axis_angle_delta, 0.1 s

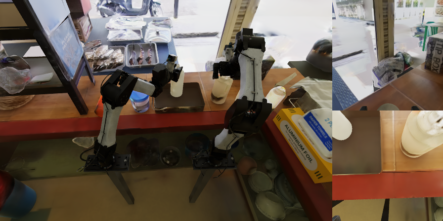R 278 -299 303, 46 3 -89, 1 -100 -3, 95. L 484 -104 216, 80 -61 1, -61 -80 -1, 41. Camera -342 -4 796, 65 -3 -76, -3 -100 1

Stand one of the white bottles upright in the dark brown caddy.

right position: 0.0 0.0 0.0
left position: 0.0 0.0 -1.0; rotation: 0.67 0.74 0.00 1.9; gripper: 7.4
